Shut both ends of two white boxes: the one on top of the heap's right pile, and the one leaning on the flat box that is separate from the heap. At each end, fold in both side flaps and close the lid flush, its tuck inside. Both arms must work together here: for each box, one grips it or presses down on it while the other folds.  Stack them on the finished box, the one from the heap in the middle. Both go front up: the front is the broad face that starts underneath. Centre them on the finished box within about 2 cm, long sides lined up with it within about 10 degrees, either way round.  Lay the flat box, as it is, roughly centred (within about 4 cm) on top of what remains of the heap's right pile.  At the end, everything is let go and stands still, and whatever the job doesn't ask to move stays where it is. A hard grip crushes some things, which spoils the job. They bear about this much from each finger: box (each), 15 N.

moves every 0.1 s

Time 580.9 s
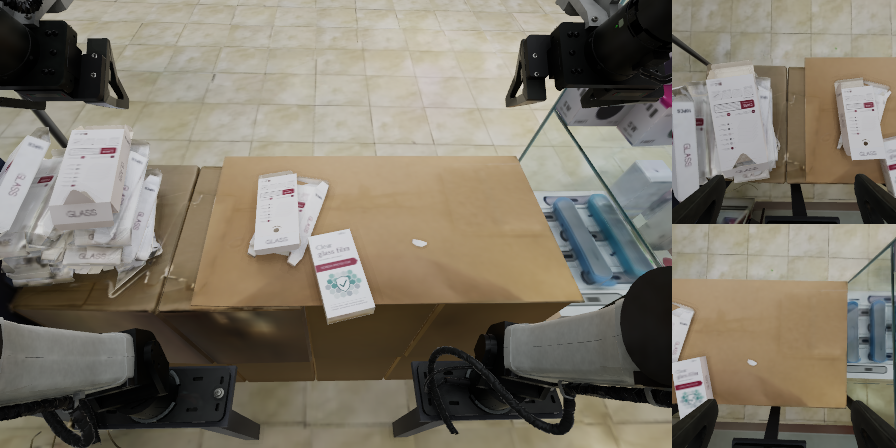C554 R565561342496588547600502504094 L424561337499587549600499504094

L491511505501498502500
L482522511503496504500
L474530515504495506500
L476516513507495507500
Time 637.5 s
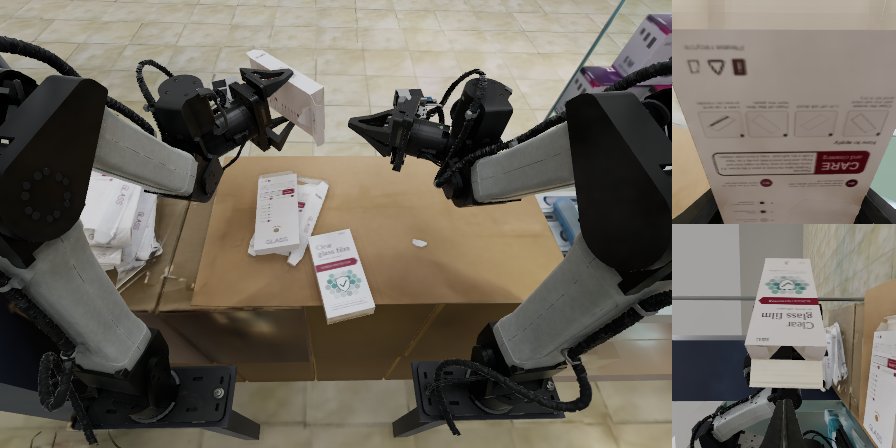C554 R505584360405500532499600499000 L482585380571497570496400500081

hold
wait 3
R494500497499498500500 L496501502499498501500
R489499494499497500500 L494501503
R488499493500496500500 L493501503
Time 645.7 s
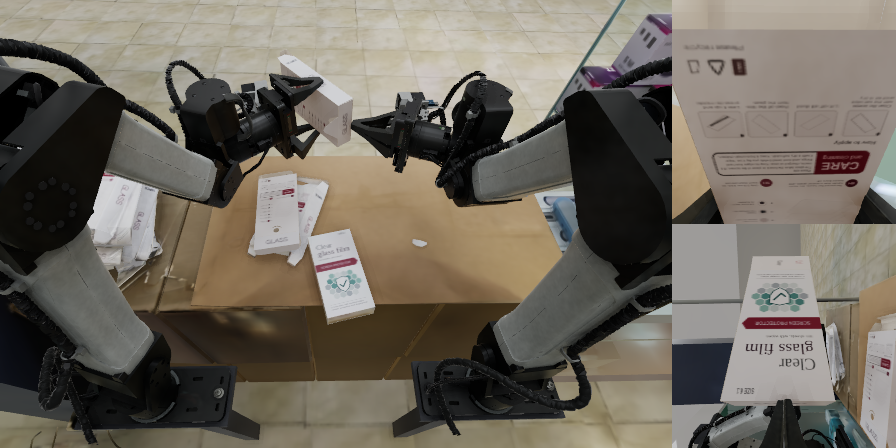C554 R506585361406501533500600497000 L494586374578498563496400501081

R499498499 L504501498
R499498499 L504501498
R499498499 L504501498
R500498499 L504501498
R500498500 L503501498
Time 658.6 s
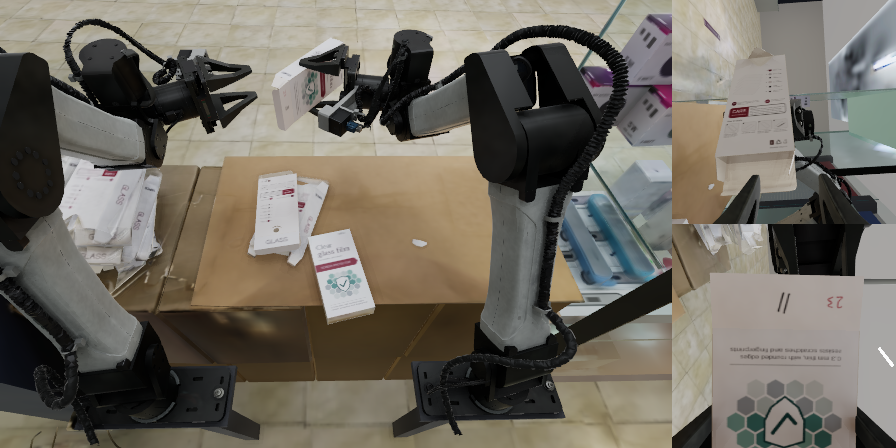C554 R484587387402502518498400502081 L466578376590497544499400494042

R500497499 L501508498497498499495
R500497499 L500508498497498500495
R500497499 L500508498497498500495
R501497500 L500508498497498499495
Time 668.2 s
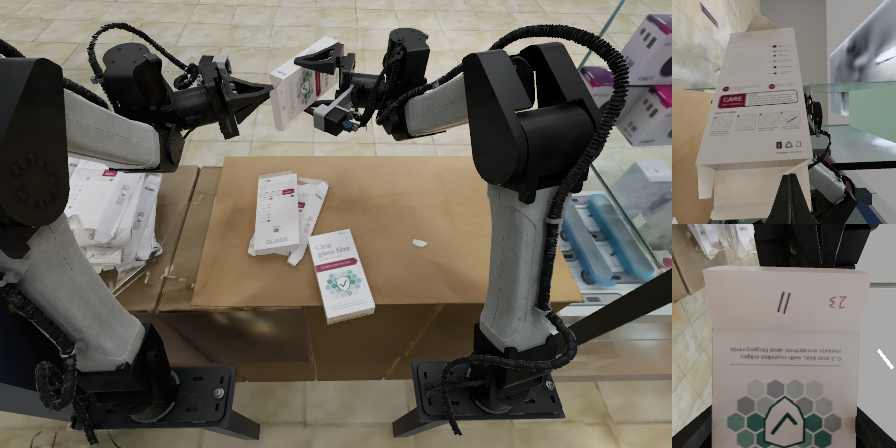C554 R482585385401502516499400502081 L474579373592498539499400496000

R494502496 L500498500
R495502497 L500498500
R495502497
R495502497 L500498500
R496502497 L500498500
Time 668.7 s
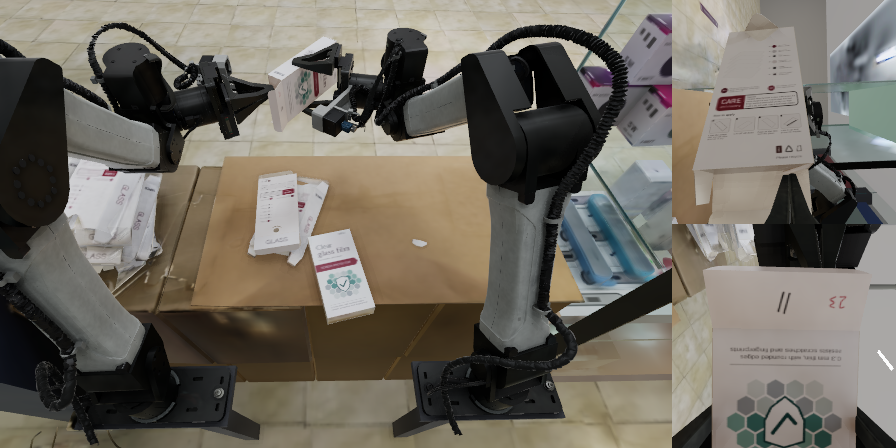C554 R481585385401502516499400502081 L474579373592497539499400496000

R498502498
R499502499
R501503500
R501503501
R501503500
R501503500
R501503500
R501503500
R501503500
R501503500
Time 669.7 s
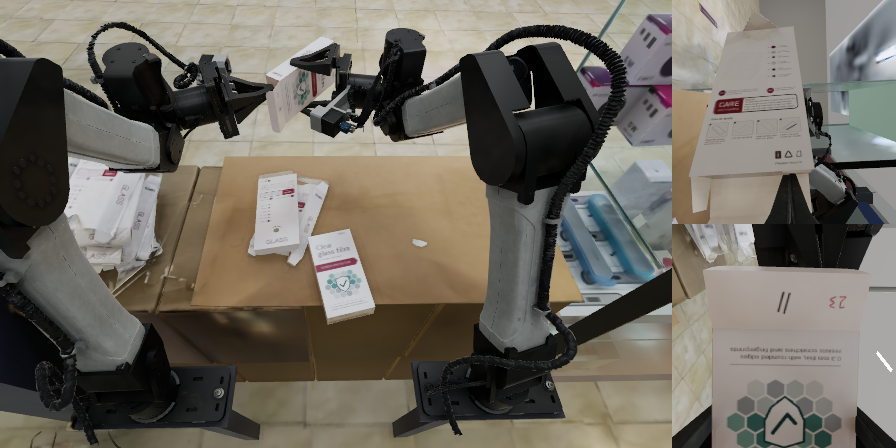C554 R480585384401502515499400501081 L474579373592497539499400495000

R500502500
R500501501
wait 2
R505501504500502500500 L499502501499500500500
R510501507 L499504502
R514501510500504500500 L495506503498499500500
R518501512500505500500 L492509505497498500500
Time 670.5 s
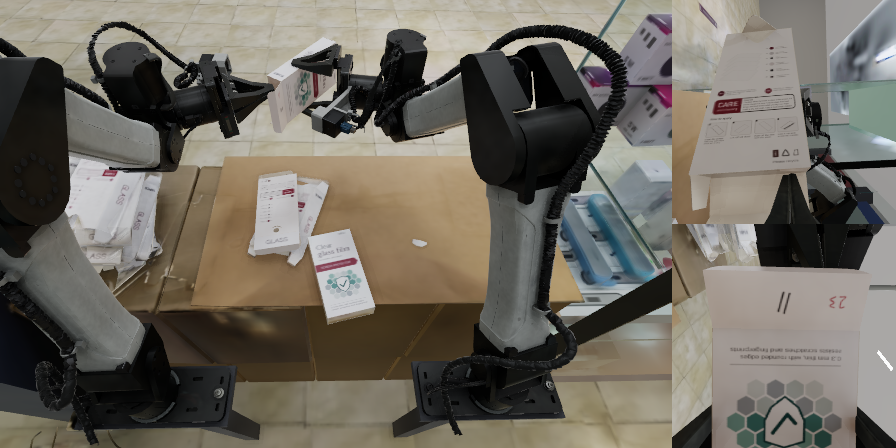C554 R482585385401502516499400502081 L474579373592497539499400496000

R525500516500507500500 L494512504496498500500
R530501519500508500500 L496514505495499500500
R529500517500507500500 L500525505492500499500
R525500515500506500500 L503536506489501499500
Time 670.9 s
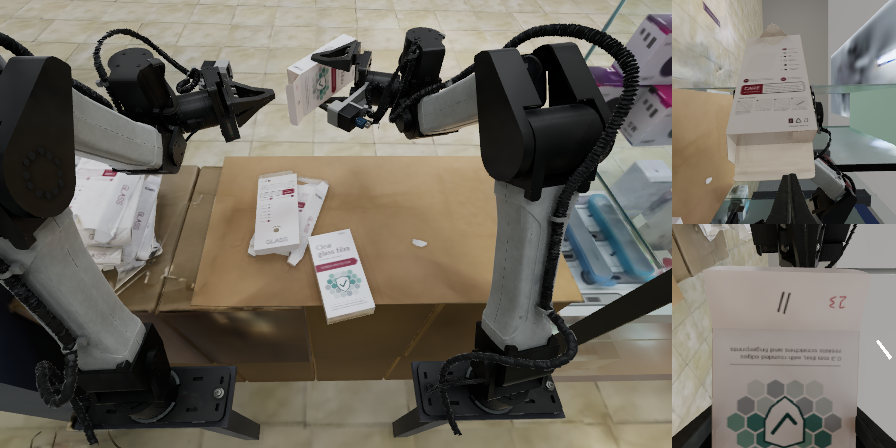C554 R490586390403502523499400502081 L474583375592499539499400499000

R517500510500504500500 L505543506487501499500
R512500507500503500500 L506543504486501499500
R507500504 L506538502487501499500
R505500503 L506536501488501499500
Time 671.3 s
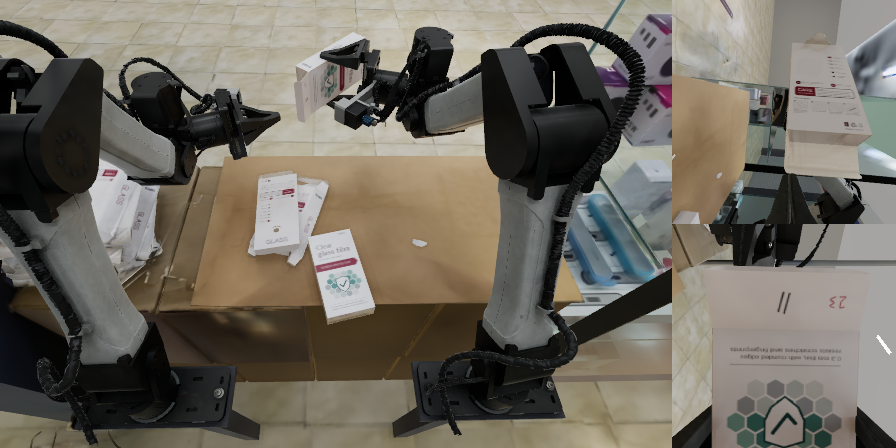C554 R493586392403502525499400502081 L475596376592503538498401512000

R500500500500500500500 L505529500490501499500
R495500498 L504524499492501499500
R490500495500498500500 L505513497494501499500
R486500493500497500500 L507507496496502499500
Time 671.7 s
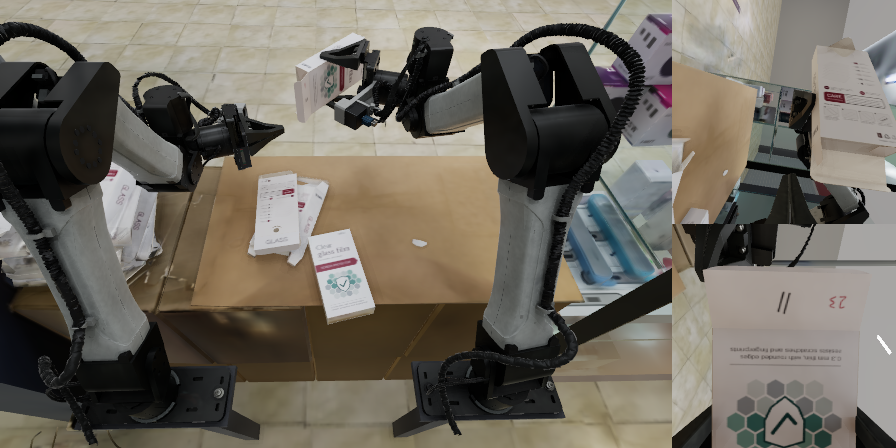C554 R493586391403502525499400502081 L475602377593505537498402517000

R484500492500496500500 L507499496498502500500
R483499491500496500500 L506494496500501500500
R487499493 L504487496501501500500
R492499496 L502482496503500500500
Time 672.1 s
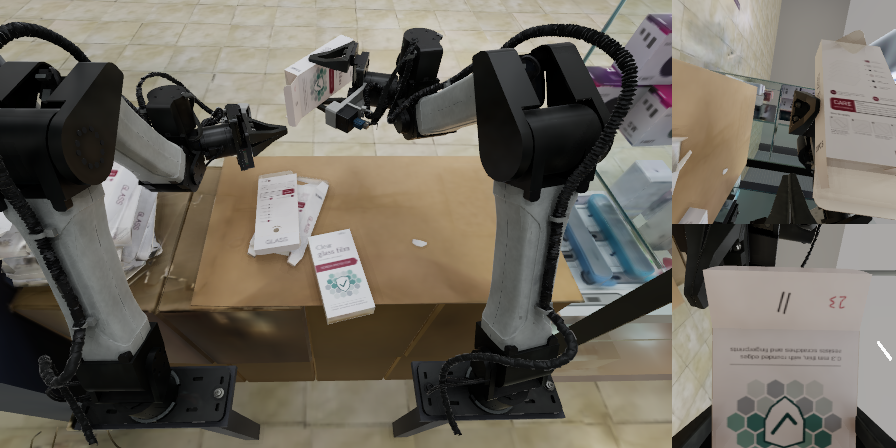C554 R488586389402502521499400502081 L477602376593505536498402517000

R495499498 L502481496503500500500
R497499499 L502478496504500500500
R497499499 L501478496504500500500
R497500499 L501478495504500500500
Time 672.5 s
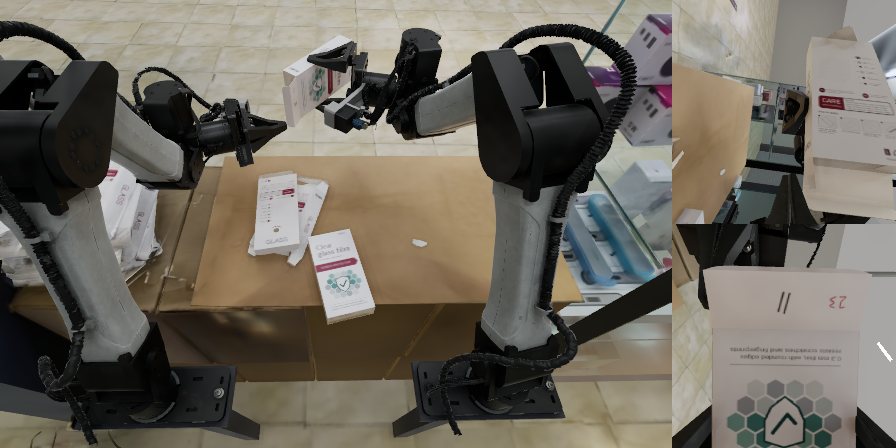C554 R487586388402502521499400502081 L477599376593504536498401514000

R497499499 L501479496504500500500
R497500499 L501479496504500500500
R498500499 L501480496504500500500
R499499499500499500500 L501480495504500500500
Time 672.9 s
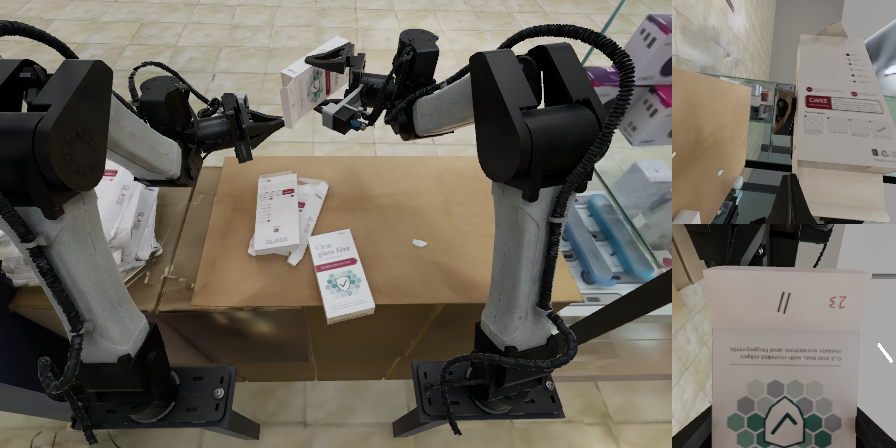C554 R486586388402502520499400502081 L477596376593503536499401512000

L501482496503500500500
L501484496
L501486496
L501487496
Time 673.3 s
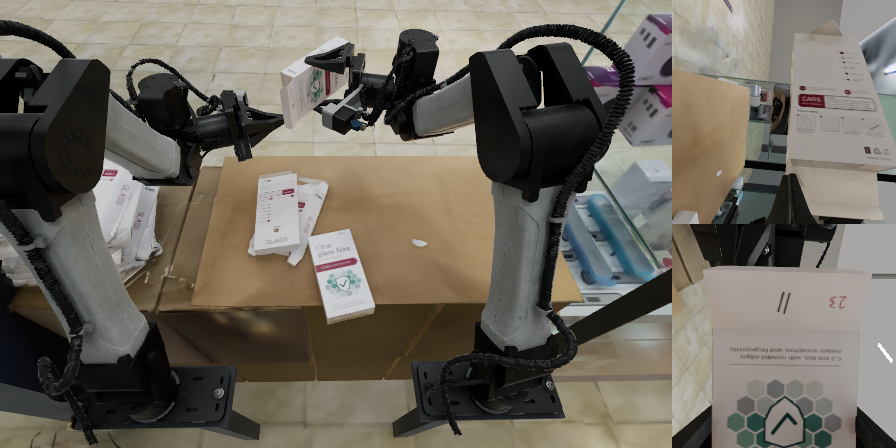C554 R486586388402502520499400502081 L477595376593503536499401511000

L501487496
L501487496
L501489497
L501495498
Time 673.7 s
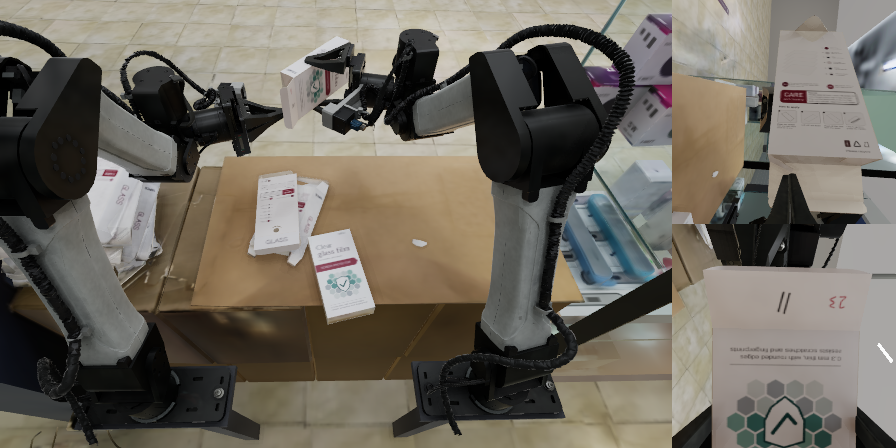C554 R486586388402502520499400502081 L477591375593501536499400507000

L501502499
L500506500
L500505500
L500504500
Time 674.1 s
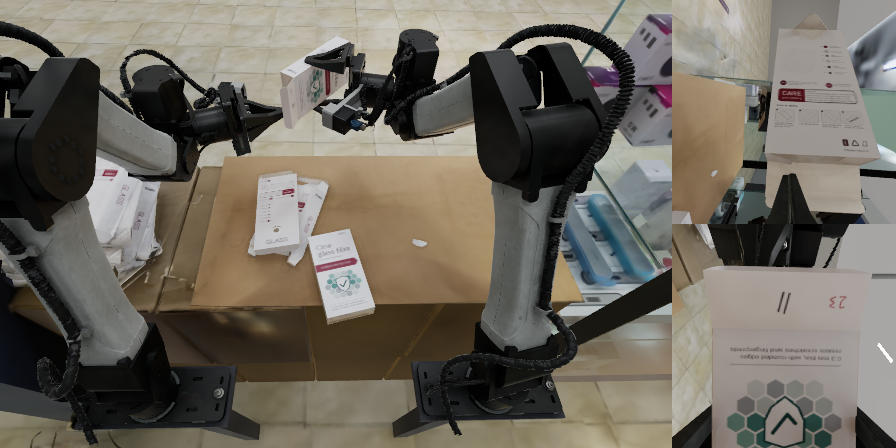C554 R486586388402502520499400502081 L477591375593502536499400508000

L500504500
L500503500
L500503500
L499503500
L499503500
L500503500
R497501498 L500502500
R495501497 L500500499
R493501496500499500500 L500500499500500500500
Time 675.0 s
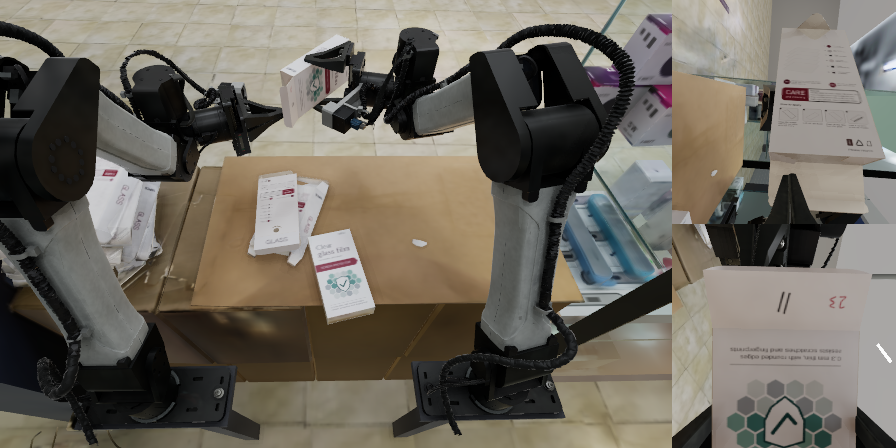C554 R486585388402502520499400502081 L477591375593502536499400509000

R491501495
R491501495500498500500
R492501495 L500499499
R494501497
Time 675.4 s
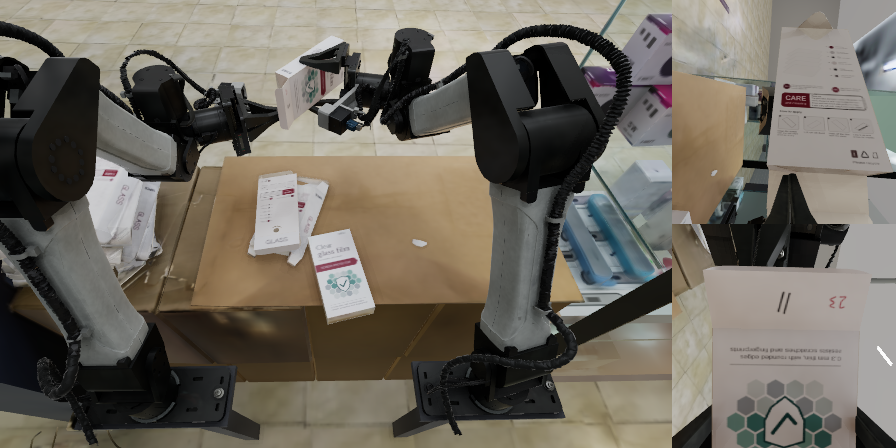C554 R484585387402502518499400502081 L477591375593502536499400509000

R496501497
R496501498
R497501498
R497501498
R497501498
R498501499
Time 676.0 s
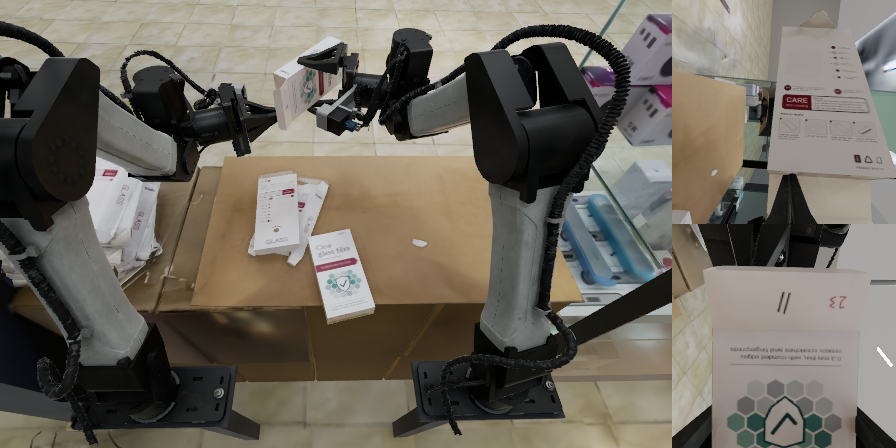C554 R483585386402502518499400502081 L477591375593502536499400509000

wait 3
R503501501 L498497500501499500500
R507501504500501500500 L496495501
R512501507500503500500 L492492502502498500500
R516501510500504500500 L488490503503497500500
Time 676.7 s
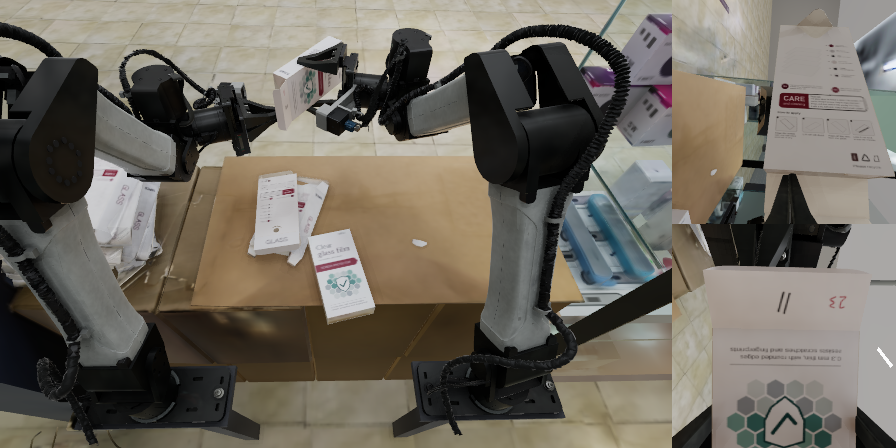C554 R483585386402502518499400502081 L477590374593502536499400508000

R520501512500505500500 L490490503504497500500
R526501515500506500500 L491490502504497500500
R528501516500507500500 L500490499504500500500
R526501514500506500500 L506489496504502500500
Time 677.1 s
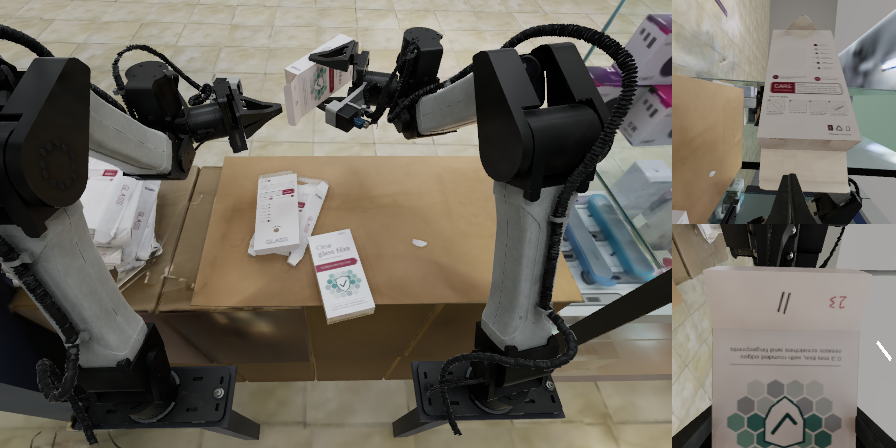C554 R488585389402502521499400502081 L476588374593501537499400506000

R521501511500505500500 L508489496504502500500
R516501508500504500500 L509491496503503500500
R513501506 L510493496503503500500
R511501505 L509494496502503500500
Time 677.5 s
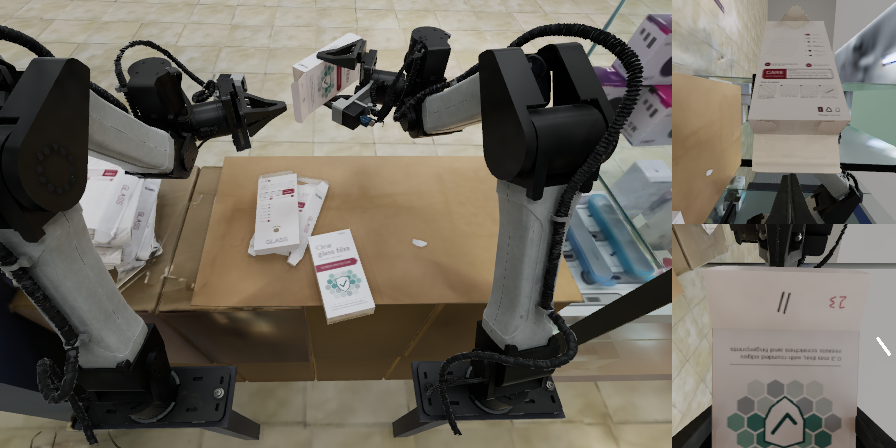C554 R491585391403502524499400502081 L479586373594500535499400505000

R511501505 L508494497502502500500
R511501505 L508494497502502500500
R512501506 L509494496502502500500
R511501505 L506496498
